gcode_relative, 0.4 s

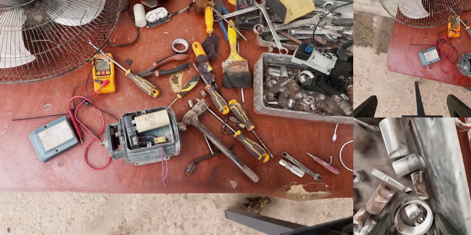R 405 -403 31, 28 11 -95, 81 -57 17, 56. L 272 358 306, 44 1 -90, 1 -100 0, 92. Camera 191 70 573, 28 -15 -95, -18 -98 10

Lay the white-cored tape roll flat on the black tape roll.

T1 G91 G1 X0.0 Y-0.1 Z0.4 A0.0 B0.2 C0.1 S51.4
